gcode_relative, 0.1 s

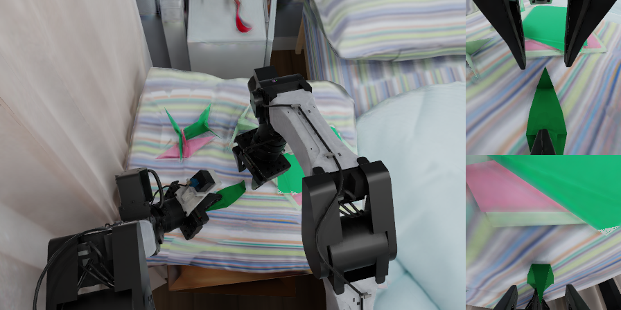R 384 -19 45, -15 26 -95, -86 -51 0, 45. L 350 52 19, 42 -78 -47, -88 -47 -2, 0. Camera 71 34 793, 44 -3 -90, -5 -100 0

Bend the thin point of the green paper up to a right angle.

T1 G91 G1 X0.5 Y0.0 Z0.0 A-0.1 B0.2 C0.1 S53.8
T2 G91 G1 X1.2 Y-0.2 Z2.5 A0.3 B0.0 C0.0 S0.0
